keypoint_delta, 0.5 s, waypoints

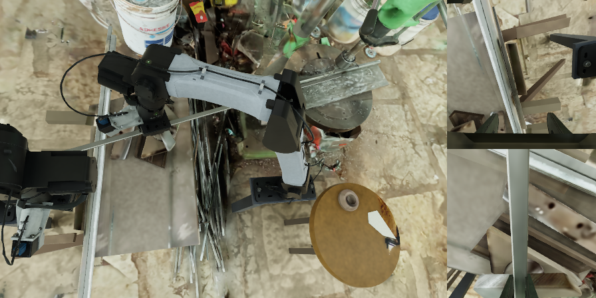R -29 653 275, -5 100 -6, -41 3 91, 13. L -193 612 92, -1 100 1, -100 -1 8, 57. Camera 747, 24 91 33, 97 -25 0

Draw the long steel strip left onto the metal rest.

R488496496489501515499499491 L500500500496500500505500500
